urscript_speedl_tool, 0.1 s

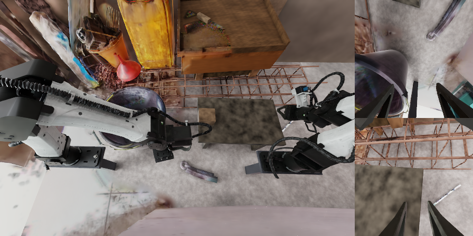R 511 612 334, -12 78 61, 99 8 9, 41. L -68 578 150, -2 99 13, 22 14 -97, 80. Camera 872, -1 90 43, 100 1 0

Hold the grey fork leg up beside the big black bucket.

speedl(in_tool([-0.016, 0.071, 0.021, -0.20, 0.06, 0.27]), a=5) # right
rq_move(146) # right
speedl(in_tool([0.043, 0.054, 0.063, -0.01, 0.03, 0.23]), a=5) # left
rq_move(38) # left
